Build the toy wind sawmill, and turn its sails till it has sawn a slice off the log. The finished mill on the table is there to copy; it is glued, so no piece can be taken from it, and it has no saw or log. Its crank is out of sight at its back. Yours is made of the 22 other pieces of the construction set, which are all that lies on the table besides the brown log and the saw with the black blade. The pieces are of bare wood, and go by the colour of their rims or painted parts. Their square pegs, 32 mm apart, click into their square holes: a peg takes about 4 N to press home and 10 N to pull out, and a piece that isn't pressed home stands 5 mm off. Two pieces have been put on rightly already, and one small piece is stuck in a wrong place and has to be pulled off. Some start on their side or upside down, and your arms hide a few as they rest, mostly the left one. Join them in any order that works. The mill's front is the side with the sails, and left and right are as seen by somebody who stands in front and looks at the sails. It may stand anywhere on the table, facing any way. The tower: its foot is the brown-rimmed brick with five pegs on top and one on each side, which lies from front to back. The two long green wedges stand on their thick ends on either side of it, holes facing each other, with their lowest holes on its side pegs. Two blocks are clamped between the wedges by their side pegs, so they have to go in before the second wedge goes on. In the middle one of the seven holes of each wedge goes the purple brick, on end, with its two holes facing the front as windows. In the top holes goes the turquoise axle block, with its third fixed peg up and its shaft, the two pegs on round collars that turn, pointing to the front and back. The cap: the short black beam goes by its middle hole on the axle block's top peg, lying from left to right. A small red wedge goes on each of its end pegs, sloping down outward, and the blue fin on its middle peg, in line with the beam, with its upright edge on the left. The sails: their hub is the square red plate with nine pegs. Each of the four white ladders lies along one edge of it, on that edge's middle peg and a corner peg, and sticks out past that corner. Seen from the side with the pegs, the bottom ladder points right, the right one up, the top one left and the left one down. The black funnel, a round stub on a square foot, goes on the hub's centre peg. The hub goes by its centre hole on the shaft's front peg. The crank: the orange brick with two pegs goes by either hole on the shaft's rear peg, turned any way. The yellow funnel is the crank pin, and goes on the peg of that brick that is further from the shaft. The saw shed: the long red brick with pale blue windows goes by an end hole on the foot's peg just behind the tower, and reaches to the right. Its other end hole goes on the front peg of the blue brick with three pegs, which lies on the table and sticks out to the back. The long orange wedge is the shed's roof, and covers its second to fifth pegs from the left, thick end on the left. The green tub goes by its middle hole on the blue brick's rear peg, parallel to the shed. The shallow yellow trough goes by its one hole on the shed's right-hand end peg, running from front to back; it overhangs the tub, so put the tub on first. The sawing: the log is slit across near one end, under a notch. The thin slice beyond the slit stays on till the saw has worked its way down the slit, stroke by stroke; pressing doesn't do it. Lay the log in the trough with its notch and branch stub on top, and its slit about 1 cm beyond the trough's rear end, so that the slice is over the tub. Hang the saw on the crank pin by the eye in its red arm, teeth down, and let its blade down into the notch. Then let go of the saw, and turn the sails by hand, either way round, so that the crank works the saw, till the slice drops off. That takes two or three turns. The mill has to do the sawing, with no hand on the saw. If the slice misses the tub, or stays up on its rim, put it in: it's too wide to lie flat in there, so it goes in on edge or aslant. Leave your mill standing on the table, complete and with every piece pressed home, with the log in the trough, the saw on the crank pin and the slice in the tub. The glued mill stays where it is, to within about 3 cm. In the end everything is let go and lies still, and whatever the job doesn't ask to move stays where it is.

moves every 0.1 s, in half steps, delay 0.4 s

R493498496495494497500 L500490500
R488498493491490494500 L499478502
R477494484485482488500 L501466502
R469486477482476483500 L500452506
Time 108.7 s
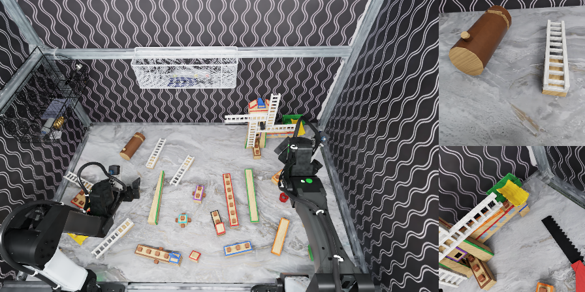C552 R563663376533546582577537448095 L407711374505538592600502494095

R460474471479468480475 L502446509
R456466463479464478475 L501446511
R458466458479462478485 L503430511500500500500
R457472451477460477500 L505416512496500499500
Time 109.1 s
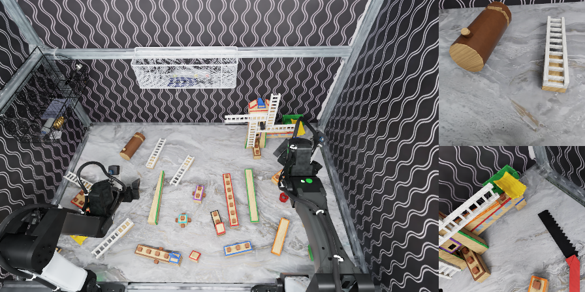C552 R562665375531551581580532449095 L407710373505540592600502494095

R463480453477462479500 L510402509488498497500
R466482456479466480500 L514404502478498496500
R468482456482468483500 L517420492468496498500
R470482457483470485500 L510438472463496498476
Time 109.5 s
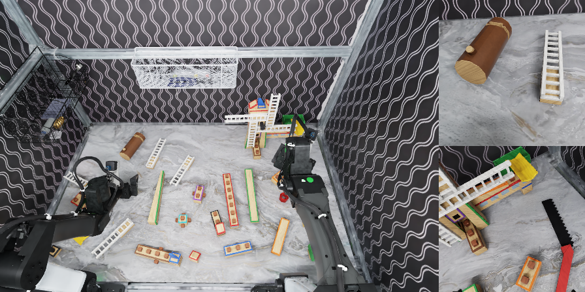C552 R556663370523557579590519460070 L408702374505539592600502494095

R472478457485472486500 L505450452459494499476
R474476458487472486500 L502450438461494500486
R475478460489474489500 L500444430465494501500
R479480461489476489500 L496442422467494499500
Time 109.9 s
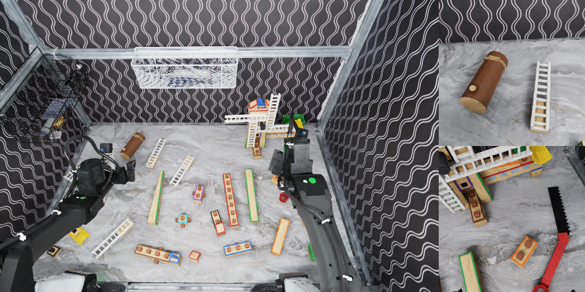C552 R551662364516564575596507474070 L410683377506542591600500494090

R481480464490478491500 L492448421469494500500
R484482473493482494500 L493468440477494500500
R488482476497486495500 L494476445481494501500
R487482478499488496500 L494482447483496502500
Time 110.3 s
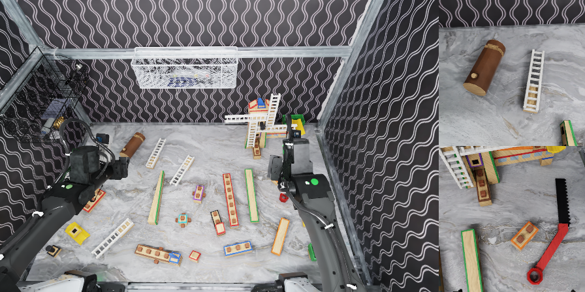C552 R548661359511569572599499486070 L411672371504555583600499495071

R489480480499488496500 L493470450487496501500
R488478482501488498500 L492458459494496500500
R492478485501492498500 L494462467
R492478490502494499500 L495470472496496499500
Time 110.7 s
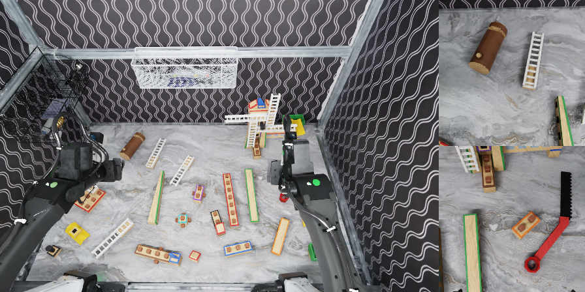C552 R546661356508572569600495493070 L411667363503565576600499497071

R494478492 L496474476
R496478493 L496472476
R497478495 L497470479500498500500
R497478495 L496468478
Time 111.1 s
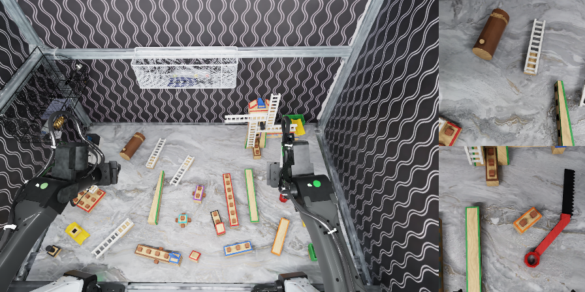C552 R545661354507573568600493497070 L410664358502568573600500498071

R497480495 L497464481502496501500
R497488497 L498470485
R499496498 L497474489
L496478493
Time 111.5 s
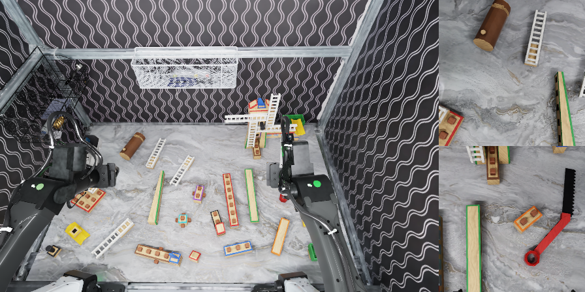C552 R545661353507573568600493498070 L410663355502571570600500498071

L497478495
L497476497506498500500
L497474497506498500500
L499476498506498500500
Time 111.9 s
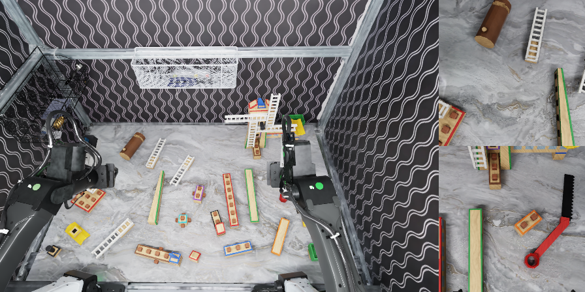C552 R545658353506572570600493499070 L410662353501572570600500498071

L499484498
L501496498
hold
L500504500
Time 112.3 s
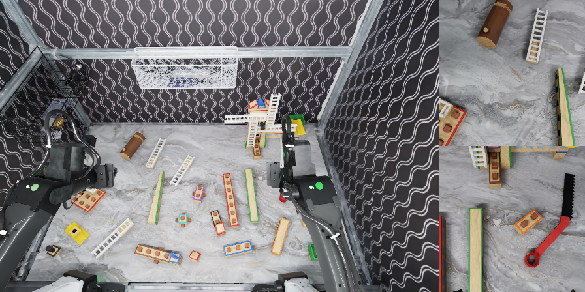C552 R545658352506572569600493499070 L409660353500571570600500499071

hold
hold
hold
hold
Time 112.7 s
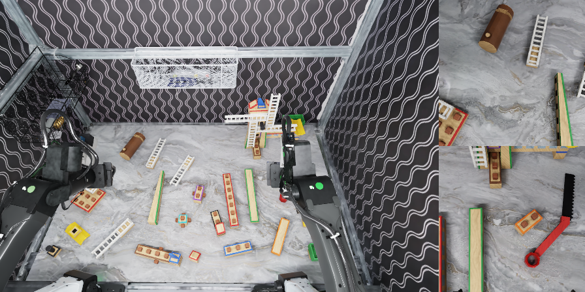C552 R545659353506572569600493499070 L409659352500570572600500500071

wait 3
R511502489494504500500 L484504491491496502500
R523504477488508499500 L468506481484490504500
R538506458480512499500 L448508461476484506500
R549512441471518499500 L435508448471480507500
R542516445473514499500 L445510450473482507500
R536518435469514500500 L448512440469482506500
R535520431467514499500 L451512435467482506500
R533516432469514500500 L451510437467482506500
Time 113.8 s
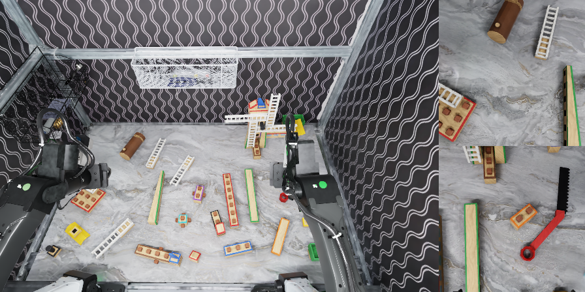C552 R548657350509575566600493495070 L405659350495574567600502505071

R527514437471512500500 L456508439469484506500
R520516441473510501500 L466508443472488505500
R516514448477510502500 L470508449474490503500
R512514454479508501500 L476508456479490503500
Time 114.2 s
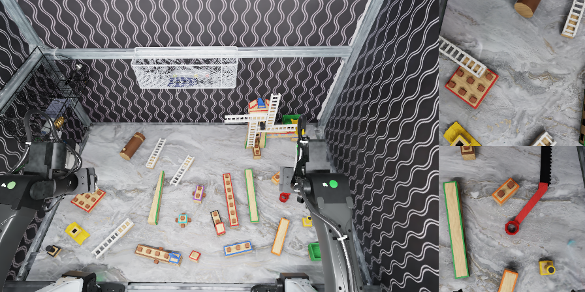C552 R554658344513581557599492489070 L398659343488581558599505514071

R510512463483506502500 L482506466483494502500
R508510469485506500500 L485506471487496503500
R510510472487506501500 L486502476489496503500
R508508471487506501500 L488500476489496503500
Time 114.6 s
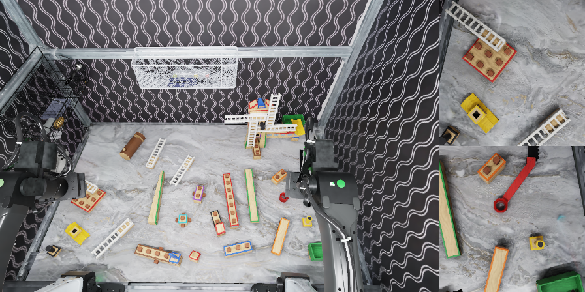C552 R558658336516587547598490483070 L392658335483587546597508521071

R510508472489506501500 L486498476489496503500
R508506471489506501500 L486500476489494503500
R507506475489504501500 L487502480489496503500
R503506480491502502500 L492502485491498502500
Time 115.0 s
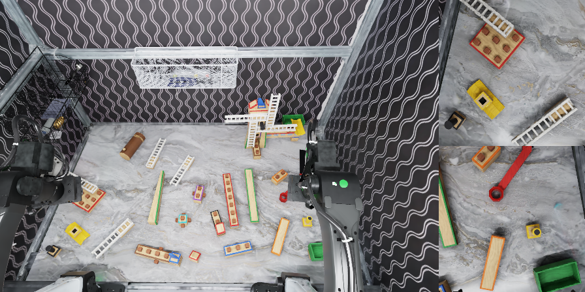C552 R559658333517589543598490482070 L390659332481589541597510524071

R502506484494502500500 L492502490493498502500
R501508488494502500500 L494502492
R501508488494502500500 L495502495
R501508488494502500500 L495500495
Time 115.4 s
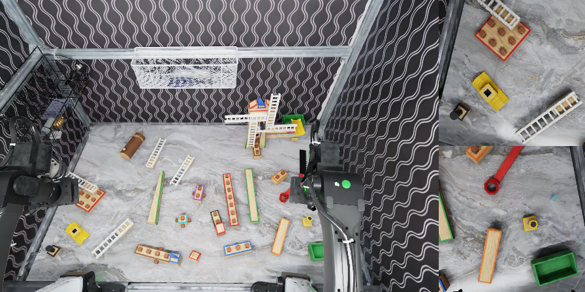C552 R560658331518590540597490480070 L389658329480591537596511525071

R501506490 L495500497
R502506494 L497500497
R501504496
hold
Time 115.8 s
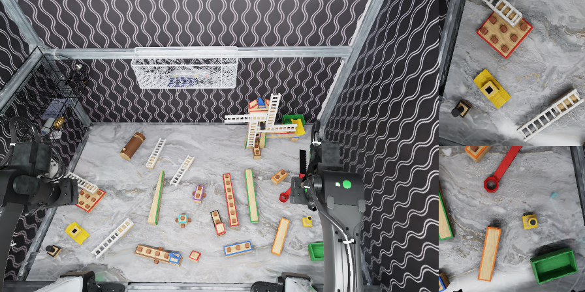C552 R560658330518590539597490480070 L388659329479591536596512526071

hold
hold
hold
R493502512502494501500 L511500507501510498500
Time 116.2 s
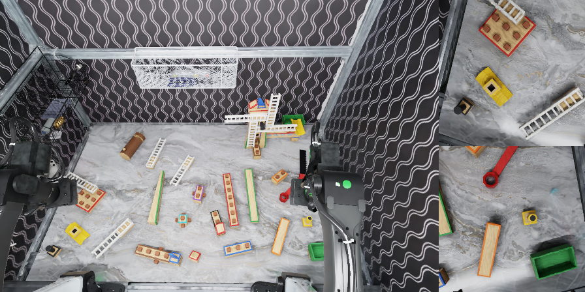C552 R560659329517591537597490480070 L388659328479591535596512526071

R483502524503486503500 L520500511501516496500
R468502543505472505500 L536500520500528492500
R455502560508462508500 L551500526501538488500
R439498573513452512500 L565498530502548486500
R432492577517448513500 L573498530504552485500
R427486578519444513500 L575496530505554483500
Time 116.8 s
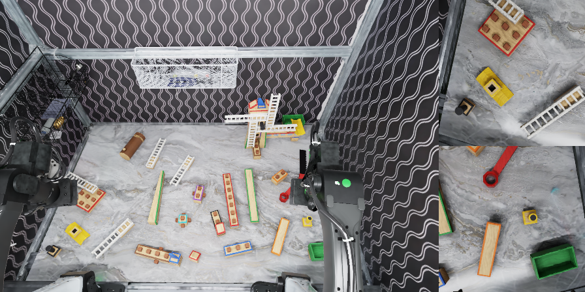C552 R560659330517591537598490481070 L388659329480592535597513523071

R423484579522442512500 L577494529505554483500
R420480576524442513500 L578494525505554483500
R416478573525442513500 L581492522505554483500
R415476570525442513500 L580492517505554481500
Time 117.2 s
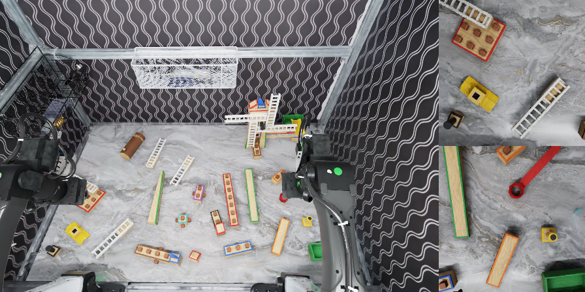C552 R553662338505592539600495500070 L396659331491593536600509502071

R413474568527442514500 L581490515505556481500
R412474565527442514500 L582490510503556480500
R411474561527442515500 L583490506504556478500
R408472556529442516500 L583488499504556478500
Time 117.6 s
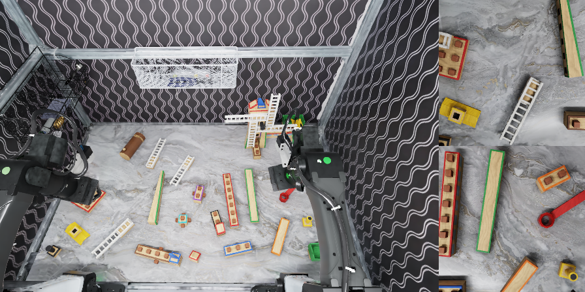C552 R544662346492590543598499521070 L404659333504593536598503480071

R407472554529444516500 L582490495502554478500
R428472539525456513500 L563490496503540482500
R431472533525460513500 L558490493501538482500
R436472530524462511500 L555490490500536484500
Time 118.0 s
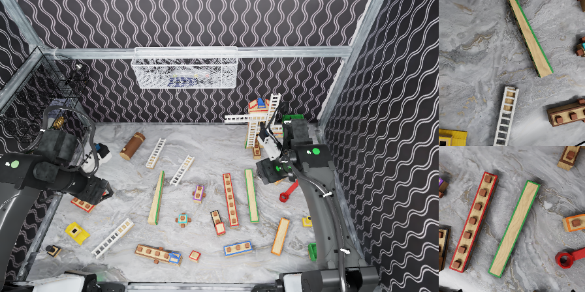C552 R534662353476586545590502544070 L413658335519593533590497456071

R436474529522462510500 L555490488500536484500
R439478527520464511500 L552492485498532483500
R446478523520470511500 L545494485498528485500
R452476518518472511500 L541492486498524485500
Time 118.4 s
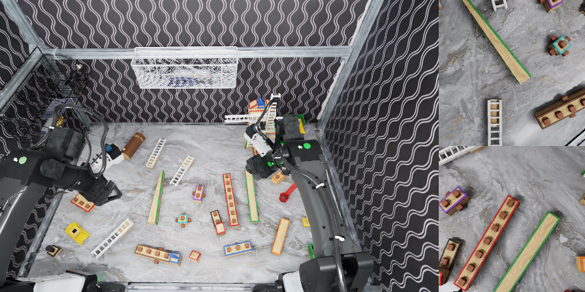C552 R524662359462581545578502563070 L422658335532591527577492437071

R455476515518474509500 L537492487497522487500
R461478512514480508500 L530494489497516487500
R463480513514480508500 L530494487497516487500
R463480513514480510500 L530494487497516487500
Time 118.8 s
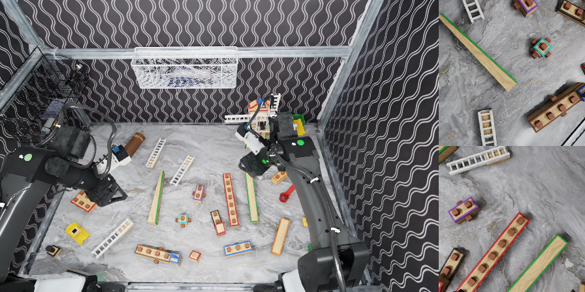C552 R519662361455578544570500571070 L426657334539589523569489428071

R461480512514480510500 L533494486495518488500
R464480511512480509500 L530494487495516488500
R469480508511484507500 L525494490497512489500
R473480507511486507500 L522496489496508491500
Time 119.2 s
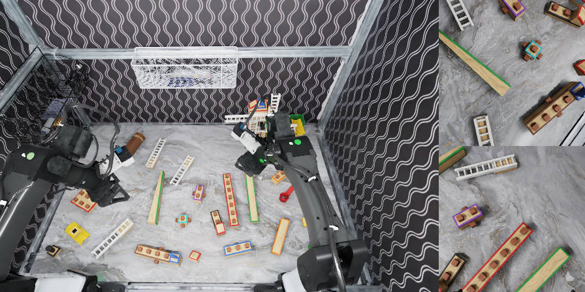C552 R516661362451576543565499576070 L429657333542588521563488424071

R476480506511488507500 L519496491496506491500
R478480504511490507500 L517496490496506491500
R478480504509490506500 L517496490496506491500
R482482504507492506500 L515496492498504493500
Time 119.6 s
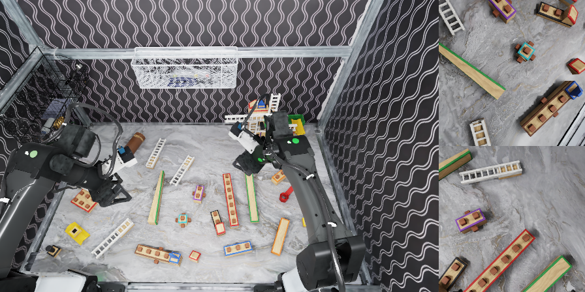C552 R514661363448574542562498579070 L431656333545588518559486420071

R489486503505494503500 L510498494497504495500
R493494502 L505500497
hold
hold
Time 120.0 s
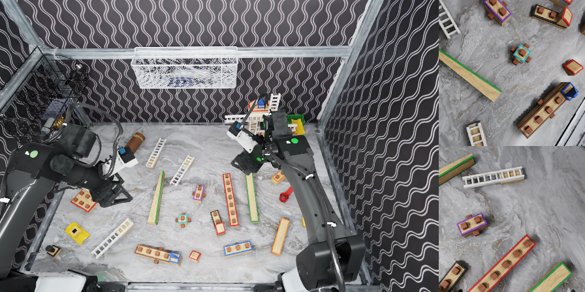C552 R513660364446573543560497580070 L432656332547587517557485420071

R502504501
R502504501
hold
hold
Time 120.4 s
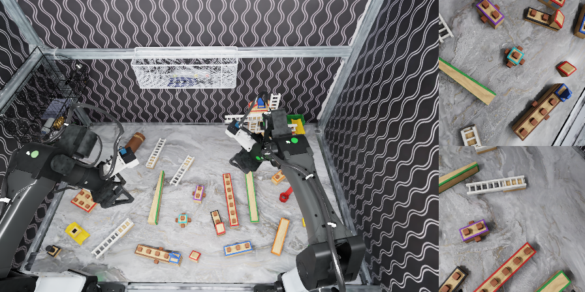C552 R511658364444571543558496582070 L433656332549586515555482419071

hold
L503508521501496502500
L507516543501492504500
L515528568502486507475
L518532588506482510475
L517528585508482508486
L517526590511480507500
L517528591512478507500
L520530594512478507500
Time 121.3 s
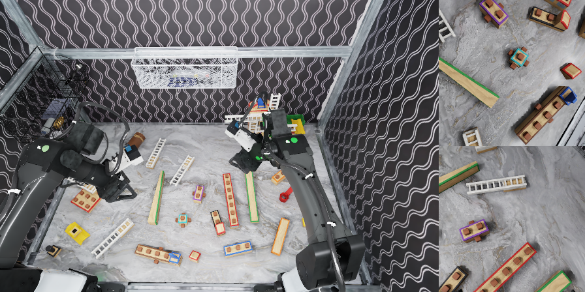C552 R511659364444571543558496582070 L435659336547587513557481420053

L524534595512478507500
L524536597512476507500
L524534595514476508500
L526536596515474506500
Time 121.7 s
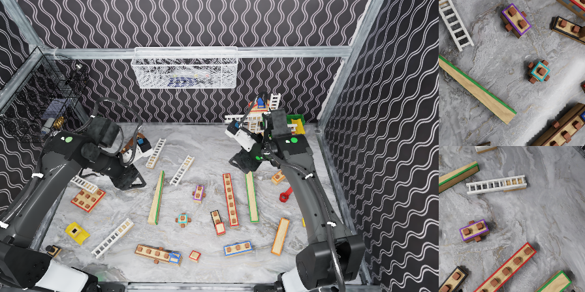C552 R511659364444571543558496582070 L438666348543589516563484424046

L527538594515474506500
L527538592515474504500
L529540593515474504500
L531542593518474503500
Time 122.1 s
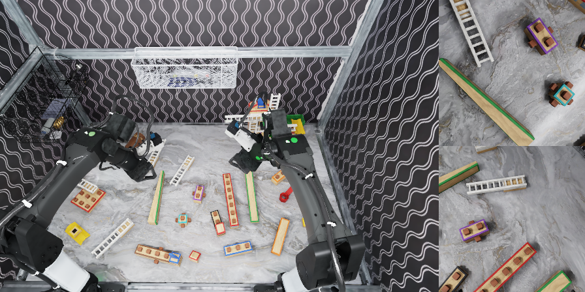C552 R511659364444571543558496582070 L442673359537591520569488429046

L531542591518474503500
L532546589518472503500
L533546587518472503500
L533546585518472501500
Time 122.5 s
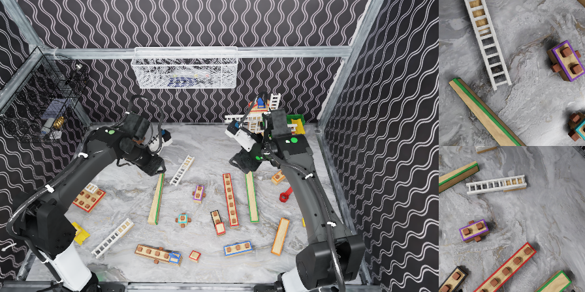C552 R511659364444571543558496582070 L447682370533591525575491435046

L534548584518472501500
L534548584521472499500
L533546579521472499500
L529540570519474499500
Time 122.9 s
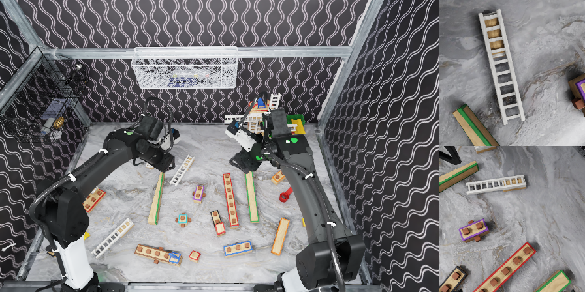C552 R511659364444571543558496582070 L452692380528591531581495441046

L525530563517478498500
L520522555517480498500
L516514550515482498500
L512510540515484498500
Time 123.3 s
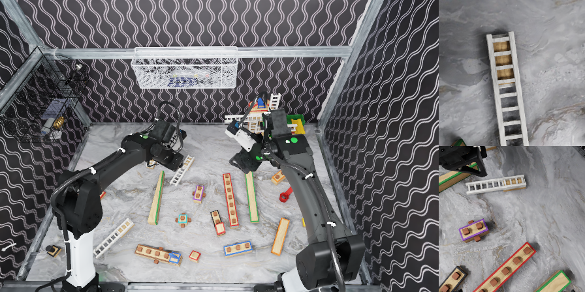C552 R511659364444571543558496582070 L457702388524590536586498449046

L509508536513488499500
L508508531511490499500
L507512529508492500500
L507516527508492500500
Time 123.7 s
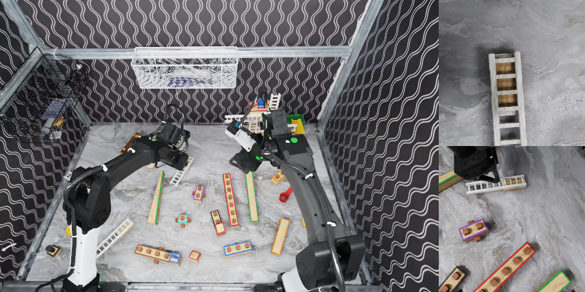C552 R511659364444571543558496582070 L460708392522589540588500453046

L507514527508492500500
L505512526508492500500
L506506524508492500500
L504502522508494500500
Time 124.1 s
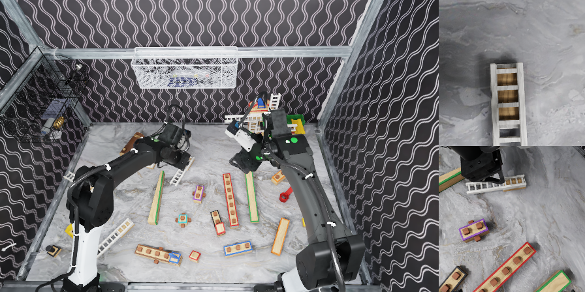C552 R511659364444571543558496582070 L461710395521588542589500455046

L503498519508494500500
L503496519508494500500
L504498518508494500500
L504498518508494500500
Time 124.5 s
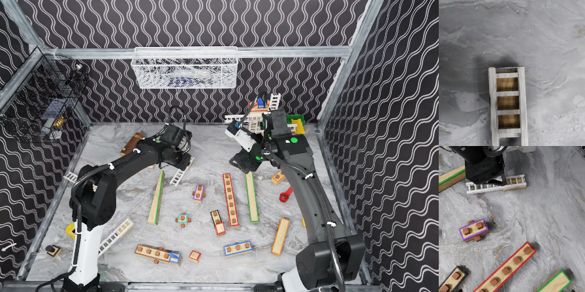C552 R511659364444571543558496582070 L461712396521588542589500455046

L502498515506494500500
L501500511504496499500
L500500506
hold
hold
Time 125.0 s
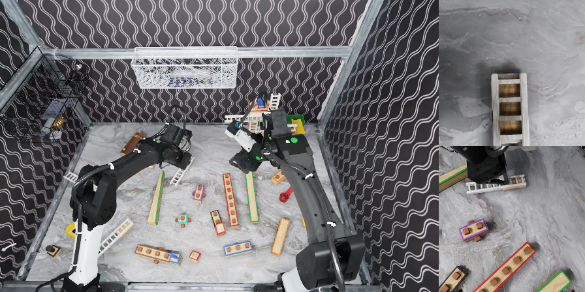C552 R511659364444571543558496582070 L462712397521587544590501456046

hold
hold
hold
hold
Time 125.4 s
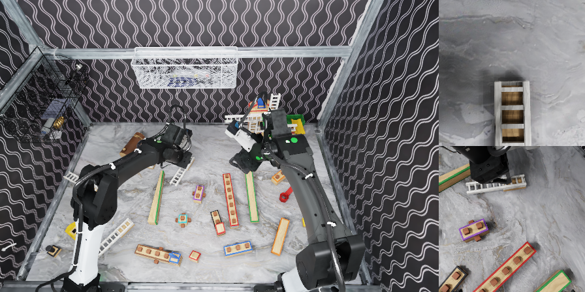C552 R511659364444571543558496582070 L462712398520586546591502458046

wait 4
L501514504
L501524511
L503536519
L502538523500498500500
L504522522
L504510522
L506502522
L506502524
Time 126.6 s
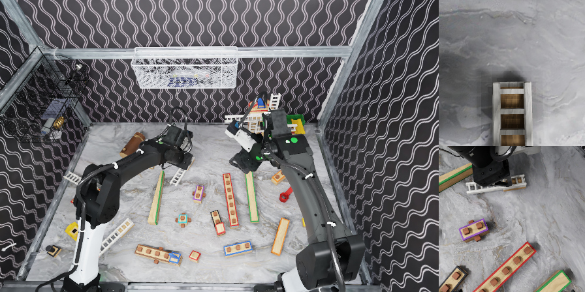C552 R511659364444571543558496582070 L462716399519587545591502458046

L506506518
L504510516
L504510516
L504506518
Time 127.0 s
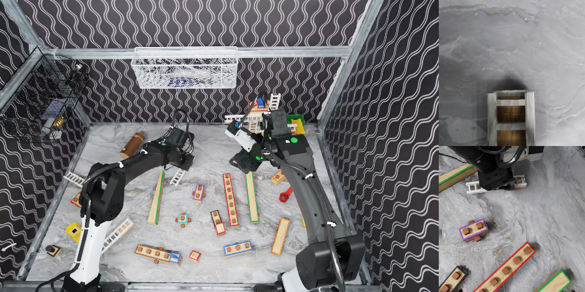C552 R511659364444571543558496582070 L463720401519587545591502458046

L502504517
L502500515
L501498513
L501496511
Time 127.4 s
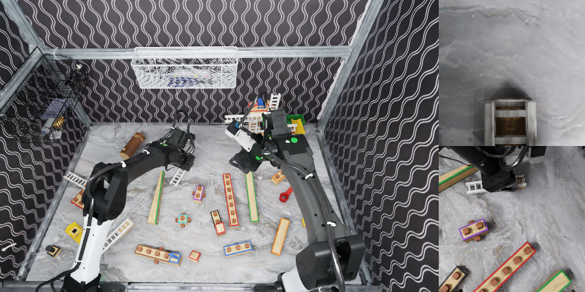C552 R511659364444571543558496582070 L464722402519587545591502458046

L499496510
L500496508
L500496508
L500496508
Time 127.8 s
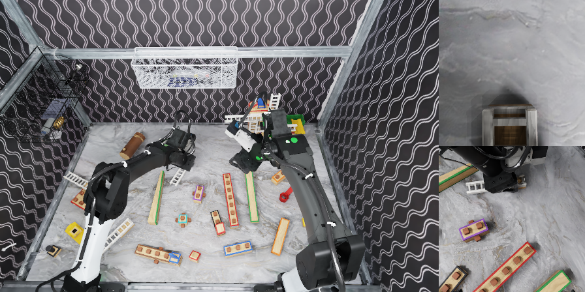C552 R511659364444571543558496582070 L464723403520587545591502458046

L498498506
L499500504
hold
hold
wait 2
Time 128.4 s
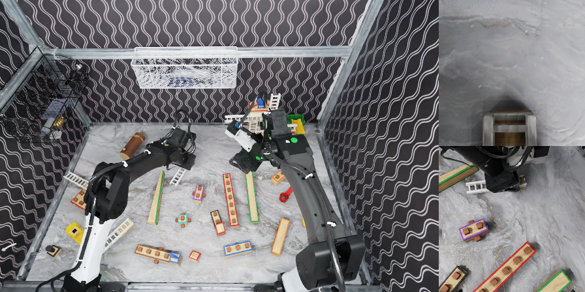C552 R511659364444571543558496582070 L465723403520586546591502458046

L498498499500500500460
L500498500500500500460
L500500500499500502470
L500498500500500500470
